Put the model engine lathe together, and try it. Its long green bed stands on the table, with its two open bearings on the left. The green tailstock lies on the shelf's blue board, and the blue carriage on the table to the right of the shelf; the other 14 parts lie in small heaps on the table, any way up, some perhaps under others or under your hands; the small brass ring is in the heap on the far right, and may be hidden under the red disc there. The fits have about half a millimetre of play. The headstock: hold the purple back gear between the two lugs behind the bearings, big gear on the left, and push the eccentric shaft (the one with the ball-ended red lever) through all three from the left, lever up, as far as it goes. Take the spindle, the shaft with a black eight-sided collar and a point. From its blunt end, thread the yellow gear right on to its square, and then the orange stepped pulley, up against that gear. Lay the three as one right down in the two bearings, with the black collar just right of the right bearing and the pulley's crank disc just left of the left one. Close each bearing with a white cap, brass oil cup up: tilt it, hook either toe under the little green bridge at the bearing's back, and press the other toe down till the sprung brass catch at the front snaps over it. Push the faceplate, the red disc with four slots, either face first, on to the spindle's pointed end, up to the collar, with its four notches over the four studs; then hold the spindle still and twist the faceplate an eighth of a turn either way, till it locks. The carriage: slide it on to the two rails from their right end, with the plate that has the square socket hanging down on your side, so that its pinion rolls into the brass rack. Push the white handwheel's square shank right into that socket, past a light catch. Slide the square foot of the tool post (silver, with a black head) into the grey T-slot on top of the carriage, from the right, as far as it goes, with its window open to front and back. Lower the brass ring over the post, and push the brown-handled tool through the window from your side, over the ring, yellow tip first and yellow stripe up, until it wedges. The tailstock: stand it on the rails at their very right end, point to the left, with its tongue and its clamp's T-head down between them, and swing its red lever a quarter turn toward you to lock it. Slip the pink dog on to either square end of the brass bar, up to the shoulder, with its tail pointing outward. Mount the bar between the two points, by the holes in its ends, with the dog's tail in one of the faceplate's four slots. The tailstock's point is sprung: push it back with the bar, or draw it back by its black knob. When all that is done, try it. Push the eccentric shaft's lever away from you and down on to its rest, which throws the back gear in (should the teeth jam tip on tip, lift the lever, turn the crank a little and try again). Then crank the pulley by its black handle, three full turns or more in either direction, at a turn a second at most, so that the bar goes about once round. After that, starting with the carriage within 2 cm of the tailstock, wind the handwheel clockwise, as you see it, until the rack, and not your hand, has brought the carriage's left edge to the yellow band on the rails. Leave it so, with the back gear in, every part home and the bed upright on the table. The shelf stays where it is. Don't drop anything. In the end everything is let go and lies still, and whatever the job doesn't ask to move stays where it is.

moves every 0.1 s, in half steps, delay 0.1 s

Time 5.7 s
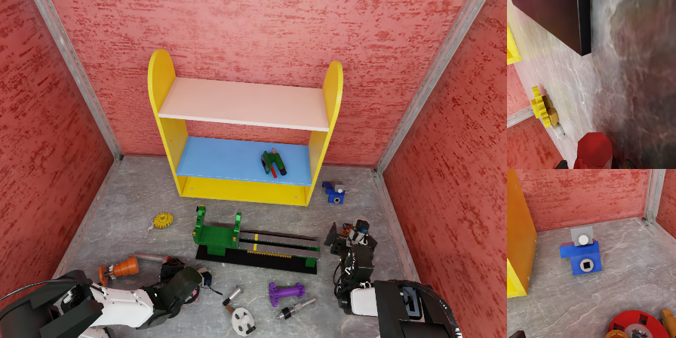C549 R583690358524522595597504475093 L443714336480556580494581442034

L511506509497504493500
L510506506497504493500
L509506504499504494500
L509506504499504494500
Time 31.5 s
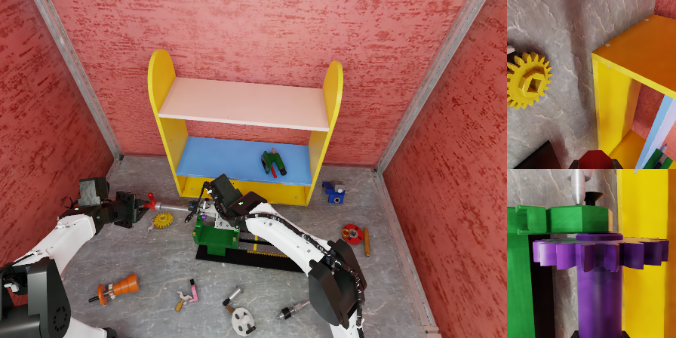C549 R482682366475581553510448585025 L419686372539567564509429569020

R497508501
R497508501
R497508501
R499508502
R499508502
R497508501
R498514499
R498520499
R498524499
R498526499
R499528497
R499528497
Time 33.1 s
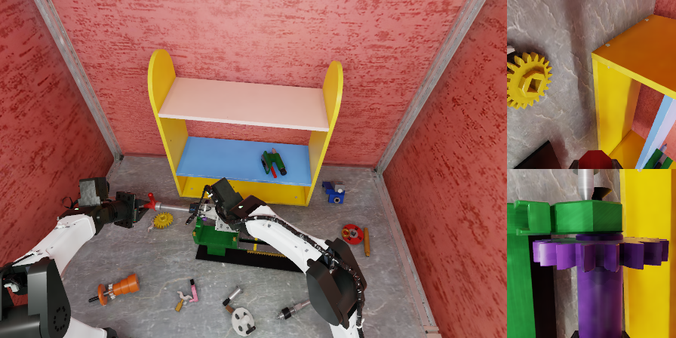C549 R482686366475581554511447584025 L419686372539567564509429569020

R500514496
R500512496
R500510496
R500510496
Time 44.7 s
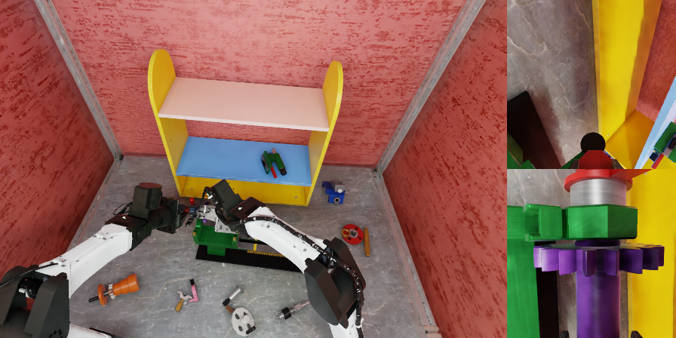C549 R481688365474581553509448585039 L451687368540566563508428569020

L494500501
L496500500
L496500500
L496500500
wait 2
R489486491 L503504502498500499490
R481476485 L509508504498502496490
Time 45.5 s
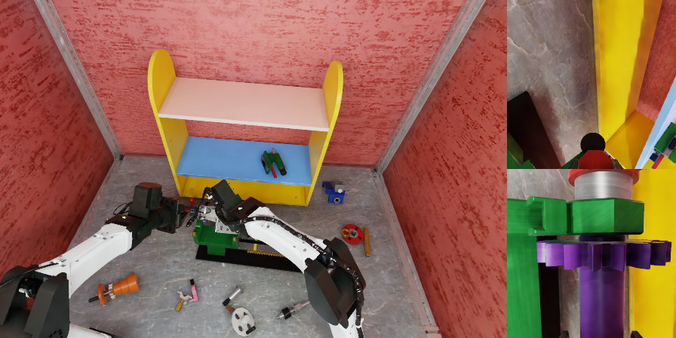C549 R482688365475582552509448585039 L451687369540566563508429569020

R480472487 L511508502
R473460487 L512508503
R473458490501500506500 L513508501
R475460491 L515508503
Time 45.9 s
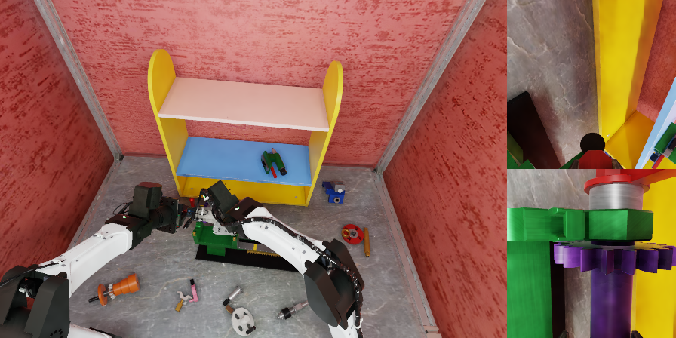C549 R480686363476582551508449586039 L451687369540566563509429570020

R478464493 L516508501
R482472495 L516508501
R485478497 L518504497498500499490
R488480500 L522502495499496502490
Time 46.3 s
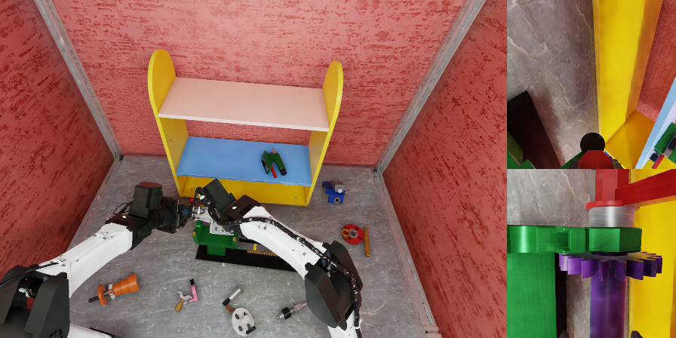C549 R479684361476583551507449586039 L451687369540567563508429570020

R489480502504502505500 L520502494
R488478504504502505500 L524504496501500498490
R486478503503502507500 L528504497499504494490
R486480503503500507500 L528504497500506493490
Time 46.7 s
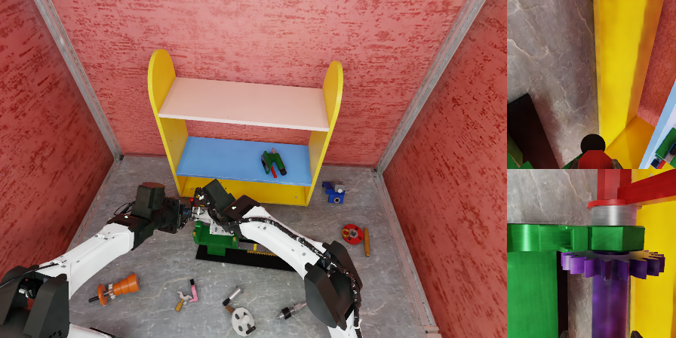C549 R478683361476583551508449586039 L451687368536568564508429570020

R492488502 L528504497500506493490
R496496500 L528504497500506493490
R497496501 L528504497500506493490
R497496501 L528504497500506493490
R497496501 L528504497500506493490
R497496501 L528504497500506493490
R497496501 L528504497500506493490
R499496502 L528504497500506493490
R499496502 L528504497500506493490
R499496502 L528504497500506493490
R499496502 L528504497500506493490
R497496501 L528504497500506493490
R499496502 L523504498500506493490
L517504499500506493490
L514504500500506493490
L507504500500506493490
L502504501500506493490
L499504502500506493490
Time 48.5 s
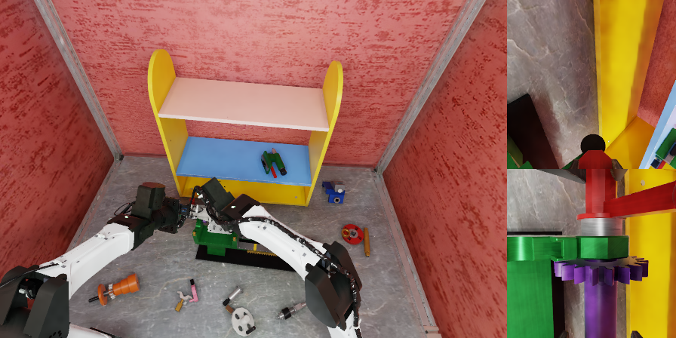C549 R477681362475582552509448585039 L451687368536568564508429570020

L500504500500506493490
L502504501500504496490
L503504499500504496490
L504504500500504496490
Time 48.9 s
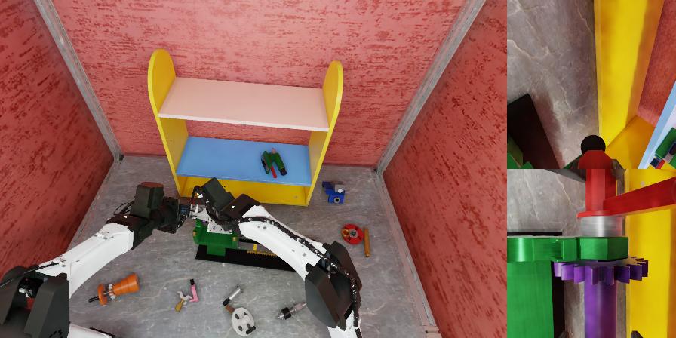C549 R477681362475582552509448585039 L451687369537567564508429570020

L504504500500504496490
L504504500500504496490
L503504499500504496490
L504504500500504496490
L504504500
L503504499
L503504499
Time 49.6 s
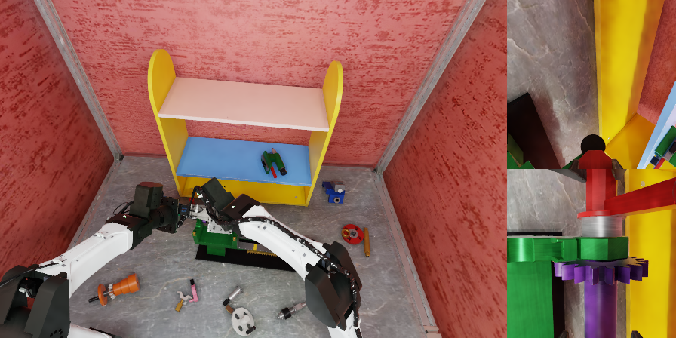C549 R477681362475582552509448585039 L451687369539567563508429570020

L503504499
L503504499
L503504499
L503504499
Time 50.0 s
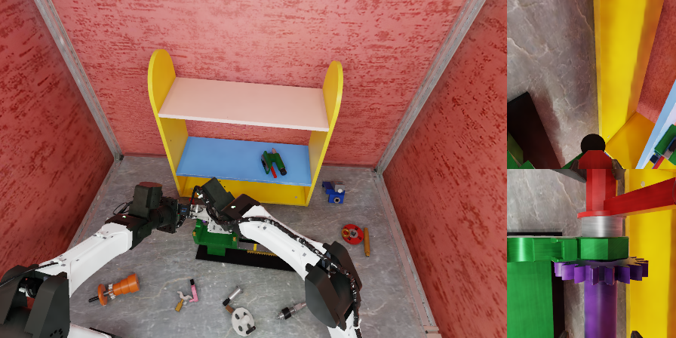C549 R477681362475582552509448585039 L451687369540567563508429570020

L509506501501502498490
L512508503500504496490
L517508504
L521508501
L523504498502500501490
L522502495502496504490
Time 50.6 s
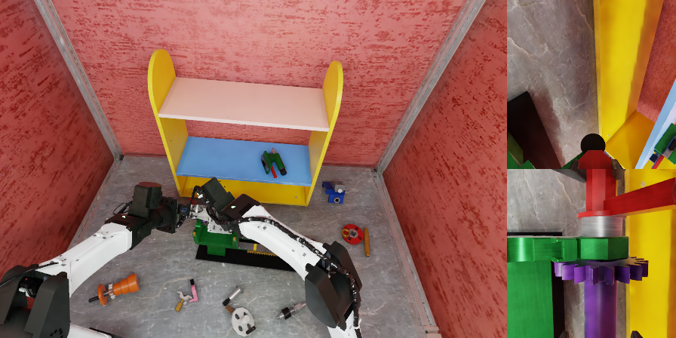C549 R477681362475582552509448585039 L451687369540567563508429570020

L525502497501496503490
L527504498500498500490
L526506500
L526506500
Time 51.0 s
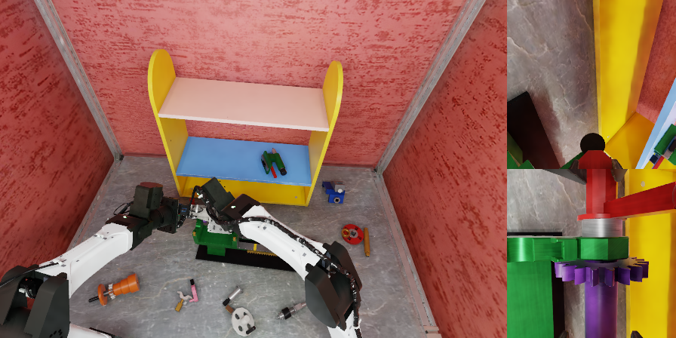C549 R477681362475582552509448585039 L451687369539567563508429570020

L526506500
L524506499
L526506500
L526506500
L526506500
L524506499
L526504500
L526506500
L524506499
L526506500
L526506500
L517504504
L510504506
L510506506
L511502505
L511502505
L511500502
L510500499
L510500499
L509502497
L509504497
L510506495
L509508497
L509508497
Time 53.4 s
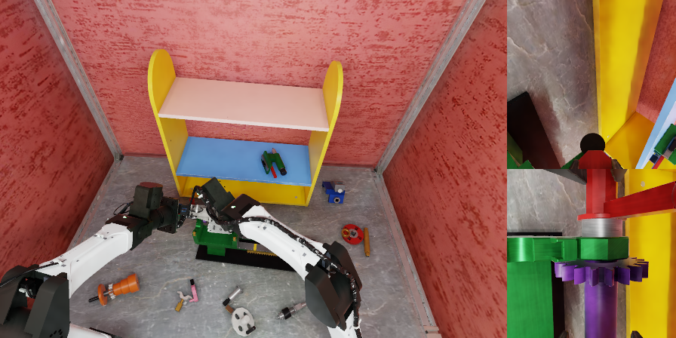C549 R477681362475582552509448585039 L451687369539566564508429570020

L510510499
L509510501
L511508502
L509508504
L511506502
L510504499
L510504499
L510504499
L509504501
L509504501
L512504500
L512504500
L509504501
L510504499
L510504499
L509504501
L509504501
L510504499
L510504499
L504504500
L499504502
L499504502
L504504500
L504504500
L504504500
L504504500
L504504500
L504504500
L504504500
L504504500
L504504500
L504504500
L504504500
L504504500
L506508502499502497490
L509510504499504497490
L512510503
L517508504
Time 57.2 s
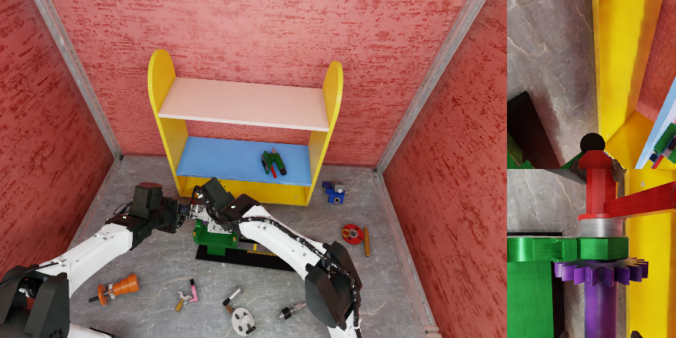C549 R477681362475582552509448585039 L451687369540566563508428569020

L519506500500500500490
L519502496501496503490
L520504499
L523506501500498500490
L524506499
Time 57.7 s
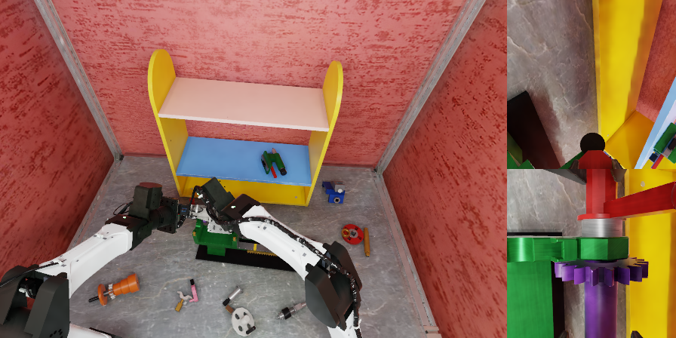C549 R477681362475582552509448585039 L451687369540566563508429569020

L523506501
L523506501
L523506501
L523506501
L523506501
L523506501
L523506501
L523506501
L523506501
L523506501
L523506501
L523506501
L518506502
L511506502
L511506502
L505506503
L501506503
L498506503
L501506503
L503506502
L503506502
L503506502
L503506502
L503506502
L503506502
L503506502
L503506502
L503506502
L503506502
L503506502
L503506502
L508508503499502497490
L514510504498504496490
L517510504498504496490
L519510503498504496490
L524510503
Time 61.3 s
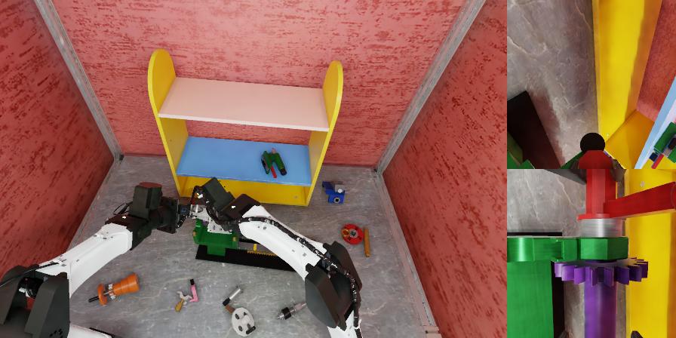C549 R477681362475582552509448585039 L451687369540566563508428569020

L525508502499502497490
L526508500500500500490
L526506500
L526506500
L526508500
L526508500
L526508500
L526506500
L526508500
L526508500
L526508500
L526508500
L524508499
L526508500
L526508500
L517506504
L510506506
L510506506
L510506506
L511504505
L511502502
L511502502
L510502499
L511504498
L509506497
L509508497
L511510498
L510510499
L510512499
L511512502
L509510504
L511510505
L511508502
L511506502
L511508502
L511506502
L511506502
L511508502
L511506502
L511508502
L511508502
L511506502
L511508502
L511508502
L511508502
L511506502
L511508502
L505506503
L499506502
L501506503
L504506500
L504506500
L504506500
L504506500
L504506500
L504506500
L504506500
L504506500
L504506500
L504506500
L504506500
L504506500
L506506499
L508504498499498502490
L511508502498500499490
L513512506499504494490
L516512505
L522510502498504496490
L525510502
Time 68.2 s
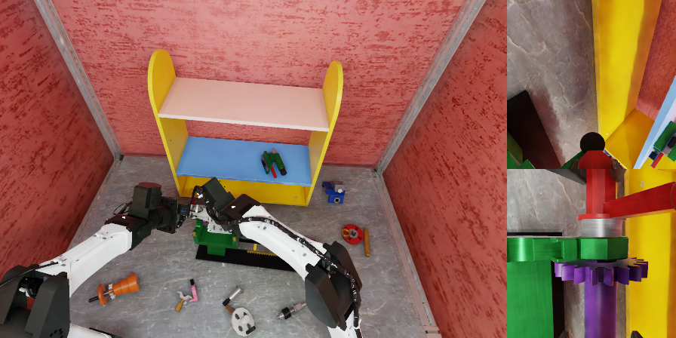C549 R477681362475582552509448585039 L451687369541566563508428569020

L523508501498498499490
L523508501
L523508501
L523508501
L523508501
L523508501
L523508501
L523508501
L523508501
L523508501
L523508501
L523508501
L523508501
L523508501
L518508502
L512508503
L512508503
L507508504
L501508503
L498508503
L501508503
L503508502
L503508502
L503508502
L503508502
L503508502
L503508502
L503508502
L503508502
L503508502
L503508502
L503508502
L503508502
L509506501
L514506497
L514506497
L515508503498500499490
L517512506499504494490
L517512506499504494490
L521510504498502496490
L526508500498500499490
L526508500
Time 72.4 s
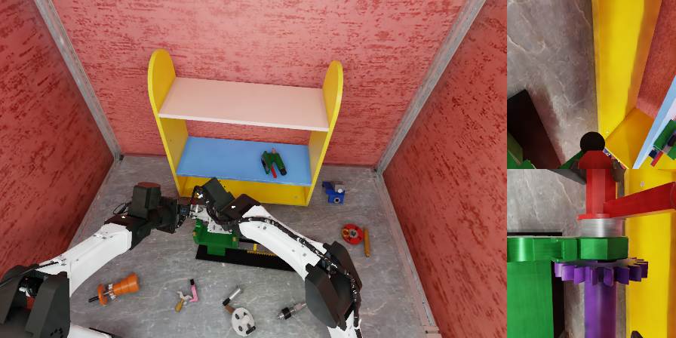C549 R477681362475582552509448585039 L451687369542566563508428569020

L525508502
L525508502
L525508502
L525508502
L525508502
L525508502
L525508502
L525508502
L525508502
L525508502
L525508502
L525508502
L518508505
L509508508
L509508508
L510506506
L510504506
L511504505
L511504502
L509504501
L510506499
L510508499
L509508497
L510510499
L510512499
L509512501
L509514504
L509512504
L510512506
L509510504
L509508504
L511508502
L511508502
L509508504
L509508504
L511508502
L511508502
L509508504
L511508502
L511508502
L509508504
L509508504
L509508504
L509508504
L514506500500498500490
L520504499499496502490
L520504499
L524506499500498500490
L531508501498500499490
L531508501
L531508501
L531508501
L531508501
L531508501
L531508501
L531508501
L531508501
L531508501
L531508501
L531508501
L529508499
L531508501
L531508501
L527506498493498500490
L524504496487496501490
L524504496478496505490
L522506495469498504490
L522506495465498503490
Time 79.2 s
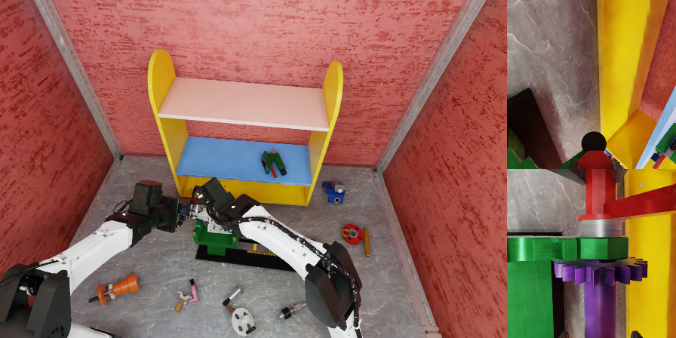C549 R477681362475582552509448585039 L451687368540571558509434574020

L522506495465498503490
L521506497475498503490
L521506497484500502490
L520504499503498499490
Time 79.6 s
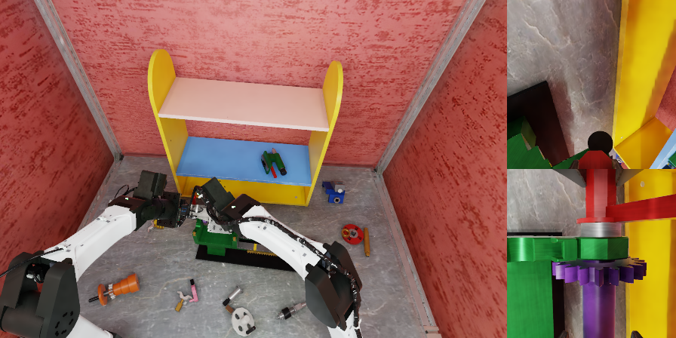C549 R477681362475582552509448585039 L452687368539578548510444582020

L520504499516500498490
L520504499527500496490
L521502501534500496490
L521502501534500496490
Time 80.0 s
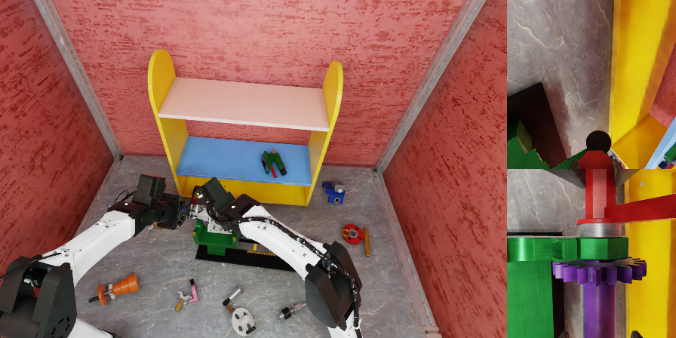C549 R477681362475582552509448585039 L452687368540572557509435576020

L519502500534500496490
L519502500523500498490
L518502502513500499490
L517504499497500501490
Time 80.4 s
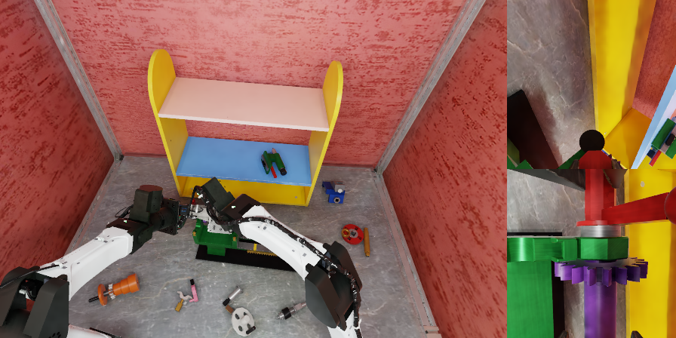C549 R477681362475582552509448585039 L452687368541563566508426566020

L517504499490500501490
L517504499490500501490
L517504499490500501490
L517504499493500500490
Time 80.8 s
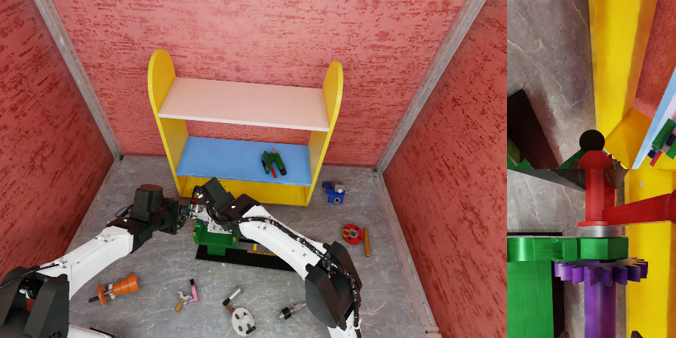C549 R477681362475582552509448585039 L452687368541564565508427568020

L514504500
L514504500
L517504499
L517504499
L514504500
L514504500
L514504500
L517504499
L517504499
L514504500
L514504500
L517504499
R508494495 L520504499493500500490
R514490493 L525504497492500502490
R517486492 L525506497490500501490
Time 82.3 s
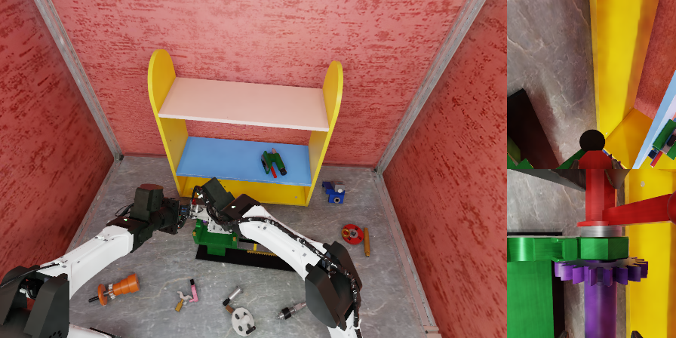C549 R478682361475582552509449585039 L452687368541565564508427568020

R515480491 L525506497487500501490
R515476491 L523504498487500501490
R518482490 L521506497484500502490
R521486490 L520506499484500502490
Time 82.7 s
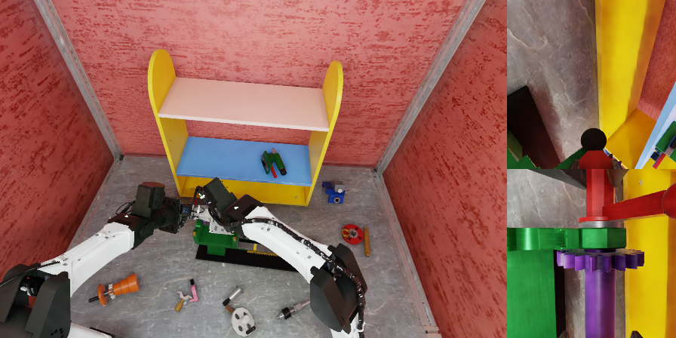C549 R479679360474581553509448585039 L453687368541568561508430571020

R519490493 L520506499486500500490
R515494495 L518506497480500501490
R509496497 L518506497473500502490
R508498495 L517506496470500502490
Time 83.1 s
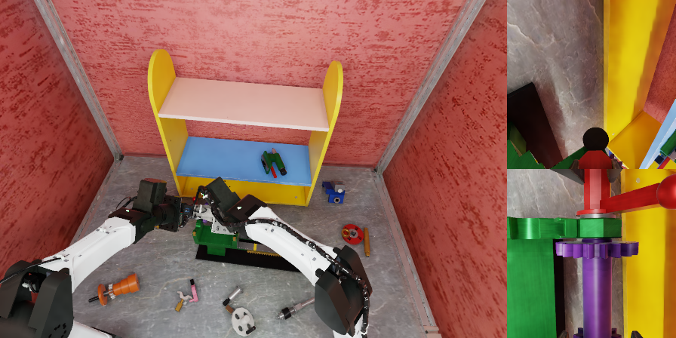C549 R480678360475581553509448585039 L453687368540573556509436577020

R508500495 L517506496472500503490
R507498497 L517506496492500502490
R506498499 L516504498508500498490
L516504498524500496490
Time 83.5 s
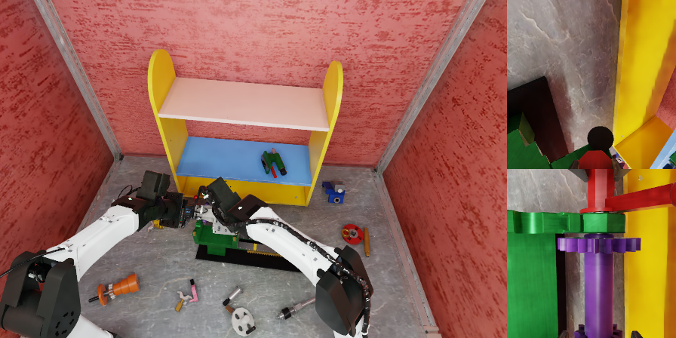C549 R481678359475582552509448585039 L454687368539577550510443582020

L516502498534500496490
L514502500535500497490
L514502500534500496490
L514502500521500497490
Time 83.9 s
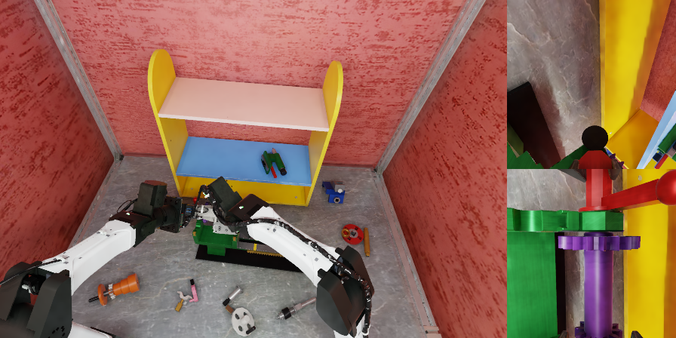C549 R481678359475582552508448585039 L454687368541566563508428569020

L514504500510500499490
L514504500497500501490
L513506499490500501490
L513504499490500501490
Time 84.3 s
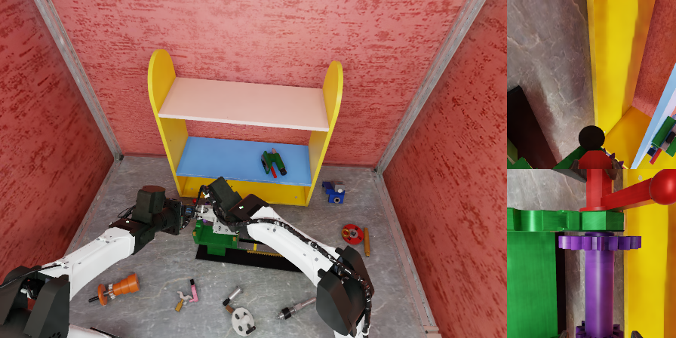C549 R481678359475582552508448585039 L454687368541563566508426567020

L513504499492500502490
L513504499493500500490
L513506499494500501490
L513504499494500501490
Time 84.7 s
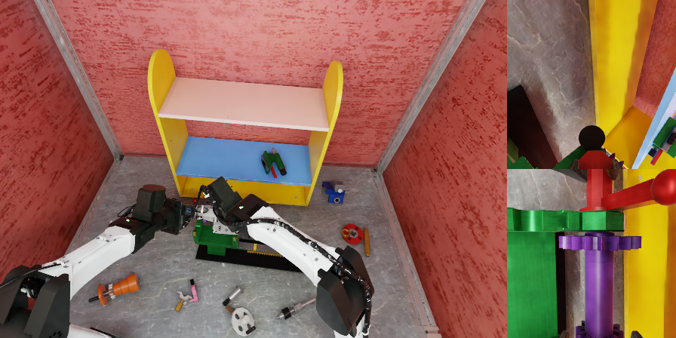C549 R481678359475582552508448585039 L454687368541564565508427568020

L513506499494500501490
L513504499494500501490
L513504499494500501490
L513504499494500501490
L513506499494500501490
L513504499494500501490
L513504499494500501490
L513506499494500501490
L513504499494500501490
L513504499494500501490
L508504498497500501490
L501502498500500500490
hold
L502502497500500500524
L505502496500502500524
L505502496500500500520
L499508490
L497512486492498505500
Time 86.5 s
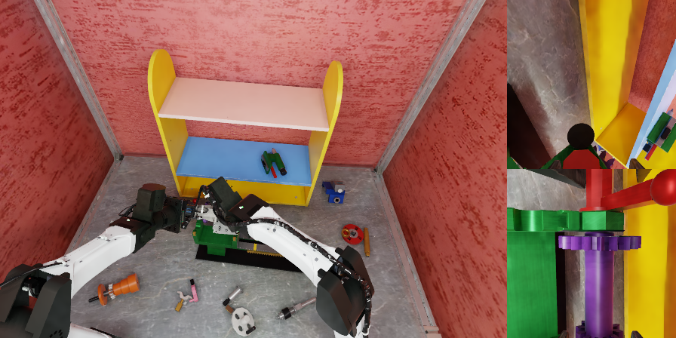C549 R481678359475582552508448585039 L455685370543561566507424565042

L497514486492498505500
L494514487492498505500
L493512488493498503500
L497508491495498504500
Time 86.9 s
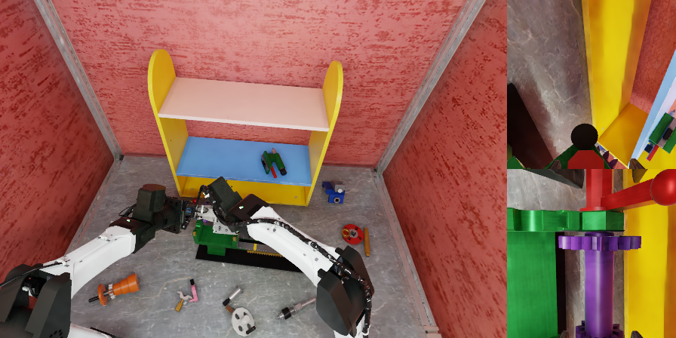C549 R481678359475582552508448585039 L455687369543563565508426567042

L498502496
L498496499
L503494499
L504492500
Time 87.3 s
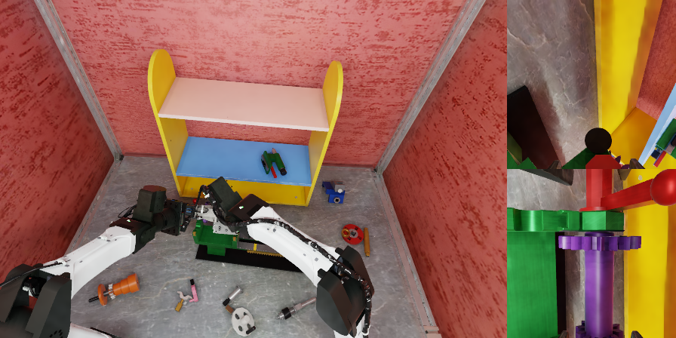C549 R481678359475582552508448585039 L454688368541565564508428569042

L503490502
L501490503
L501490503
L501492503
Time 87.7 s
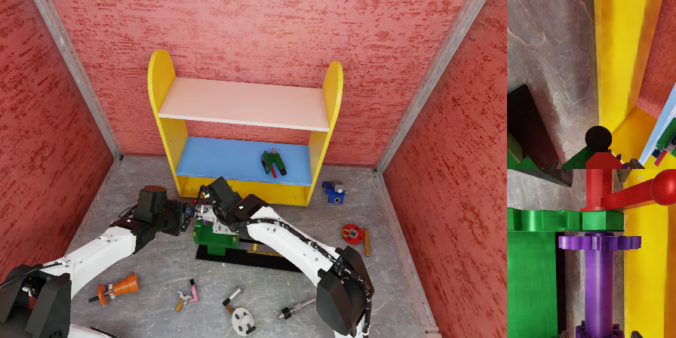C549 R481678359475582552508448585039 L454688368541565564508427568042

L501494503
L501496503
L501496503
R517498485490510505500 L493502486494502501500
R536494471480518509500 L486506470489502502500
R560482465476524511500 L480498457488504507500
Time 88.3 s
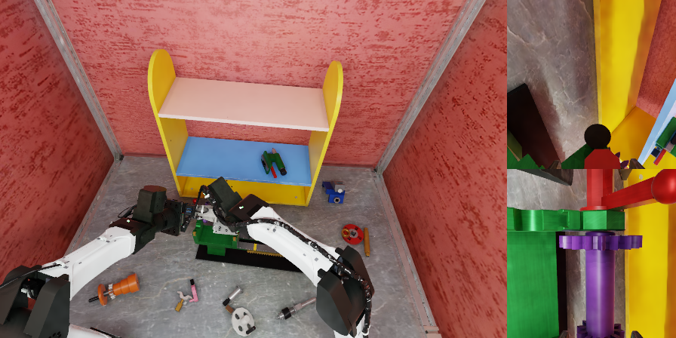C549 R482679358475583550511451587039 L454687366541565563508428569042

R580466468479528515500 L476494449492504509500
R589458472481530514500 L472494447492506512500
R565472477485524512500 L475506458492504512500
R562482481485524509500 L489502455496512514500
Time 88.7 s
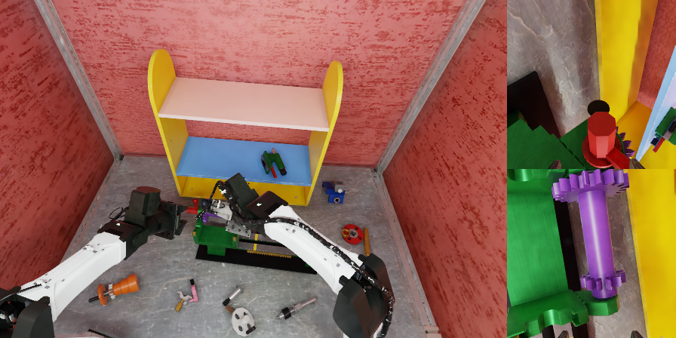C549 R495672355477585548527458587039 L452681361541566563511428568042

R568492479483526508500 L503494447501518517500
R580492480480530509500 L512480441504524519500
R589482483484534511500 L524472449510528521500
R588474485488534511500 L529474459513528520500
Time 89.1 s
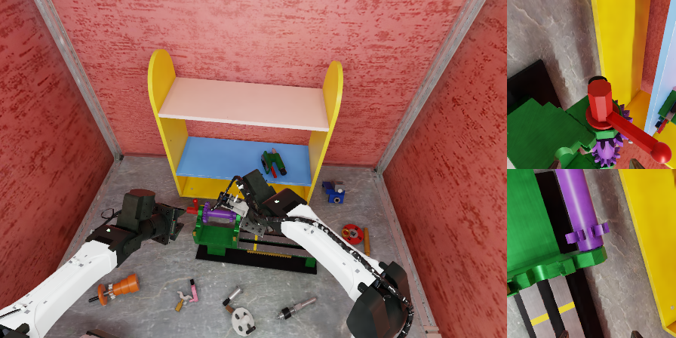C549 R506670354480587546541465584039 L453675354543565563521425563042

R583480482488532511500 L532474473513528520500
R583482482488534511500 L538468489516528520500
R583484482488536511500 L544460505520528520500
R580486483491534511500 L547462511521528518500
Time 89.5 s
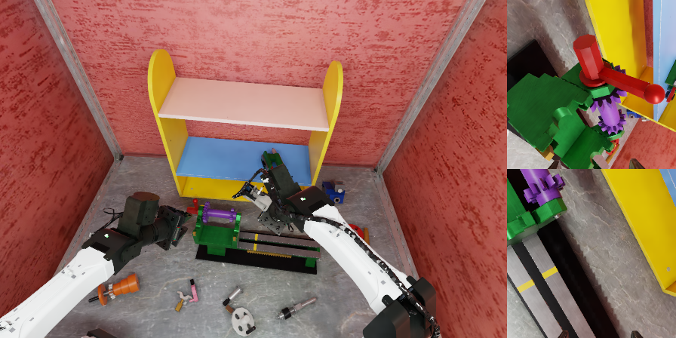C549 R520665353484587547558470576039 L460670350547564561535423554042

R581488478491536511500 L557480522520528520500
R582488476491536511500 L565494528518530524500
R573490478491534511500 L565500532516528522500
R574490477492536512500 L570498531519530522500
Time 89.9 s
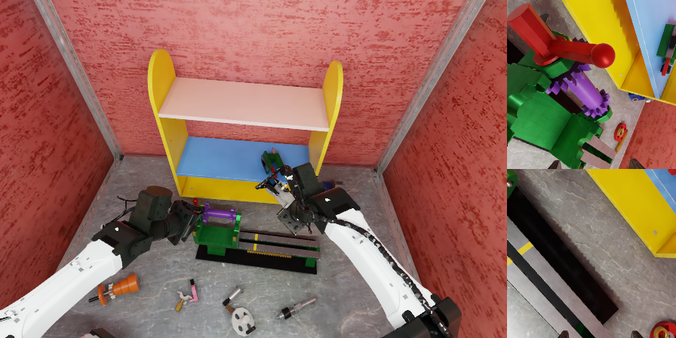C549 R534662352489587548573474564039 L469668352551564557549424542042

R576494470492536512500 L575500531521532523500
R566496471492532512500 L570500528520530520500
R568494468492534512500 L572506520520532520500
R569494466493538515500 L573510511520534520500
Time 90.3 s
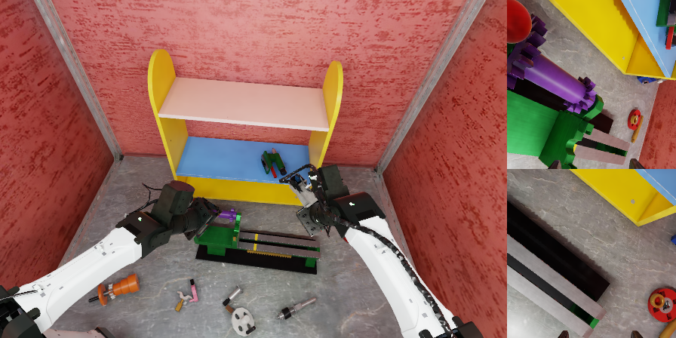C549 R546660348493586550584478549039 L480669354553566553562427529042

R558500468492532512500 L566508509519530519500
R561500463494536513500 L569510504519532519490
R561500461495538516500 L570514498520534520490
R550504466494532513500 L559512497517528518495
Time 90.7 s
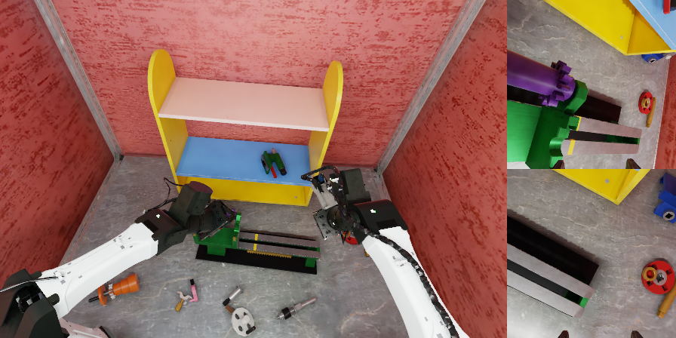C549 R557658344498586550593484532039 L491671352556568548572431514033

R551502461495534516500 L561516490519532519500
R550504456495536518500 L566518486520534520500
R541508462495530516500 L554516490517528518500
R540504459496532517500 L561522482519532519500
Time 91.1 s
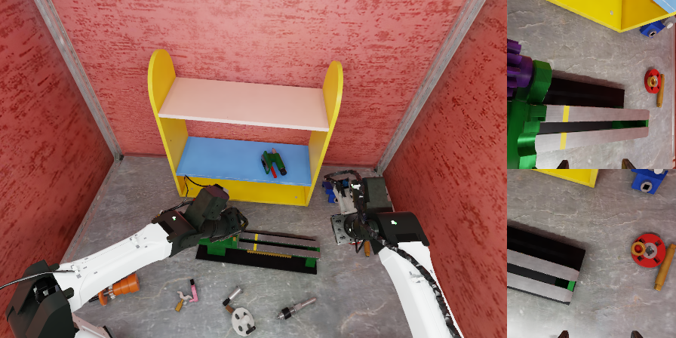C549 R567657338502586551599490513039 L500673347558569543578437497033

R539506458498534518500 L561524480520534520500
R533510464497528515500 L553520484517528518500
R540510457501530513500 L557526477517532518500
R542512453502530511500 L559528474518534521500
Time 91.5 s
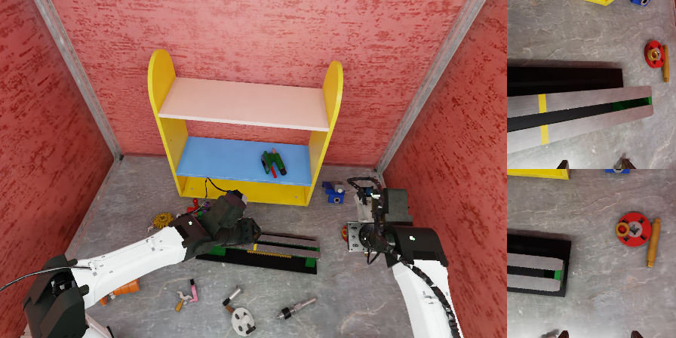C549 R573657332505585552600496497039 L509675343559571538580444481033

R539512461501526510500 L549526479517528518500
R520506480500514507500 L554534471518532521500
R501506498498504506500 L552538467518534524500
R494512501495500504500 L544534476516528520500
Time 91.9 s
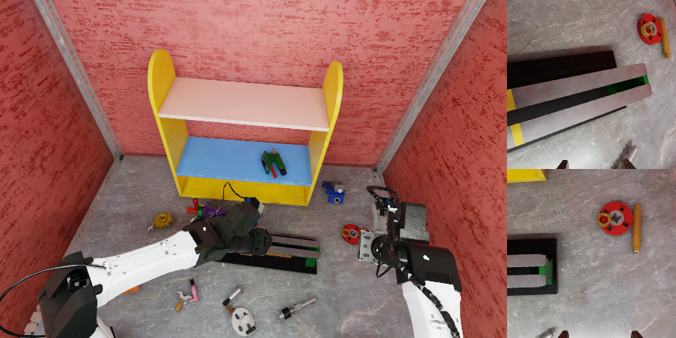C549 R578657327509584553599498486039 L517678337559573534580452464033

R496510502495500504500 L547540468518532521500
R496508502 L546544465520534525500
R496508502 L538538474516528520500
R496508502 L542544468518532524500
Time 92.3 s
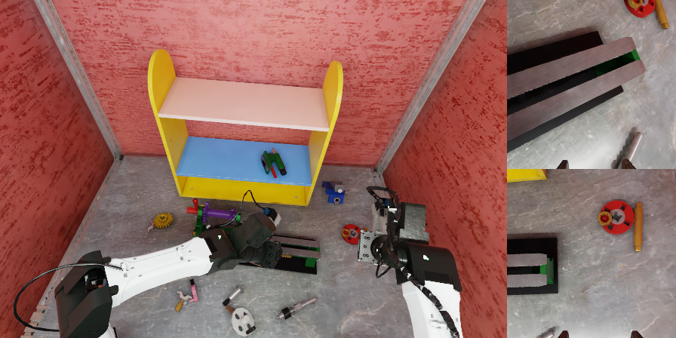C549 R578658327509584553599499486039 L525683330559576529576461448033

R496506502 L539552465520534525500
R499504502 L546560461524538530500
L547570452525542531500
L543574456526542533500
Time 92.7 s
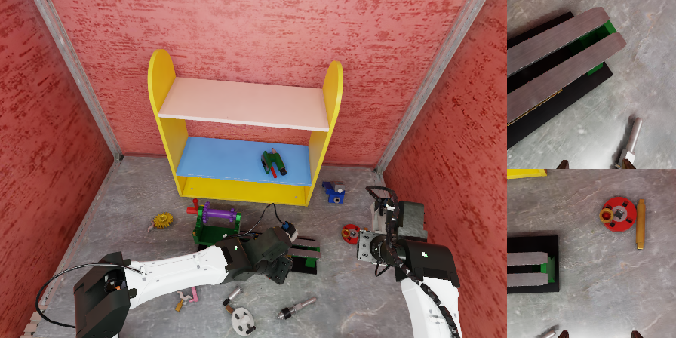C549 R578659327508586551599500486039 L532689322556579526568474432033

L539576461529542533500
L542574465528542530500
L539570465527538529500
L531560475523532524500
